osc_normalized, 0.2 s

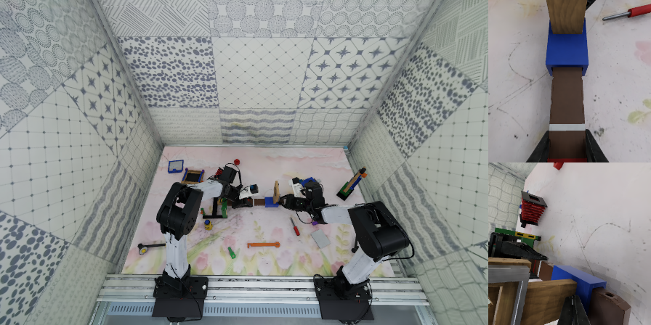R 348 -94 64, 42 76 -49, 20 -61 -77, 0. L 349 41 39, 1 -71 -70, -100 -3 1, 30. Camera -95 65 906, 62 1 -78, 1 -100 0

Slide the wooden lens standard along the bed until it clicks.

[-0.001, 0.032, -0.001, 0.000, 0.000, 0.000, 1.00, 0.000, 0.000, 0.000, 0.000, 0.000, 0.000, 1.00]
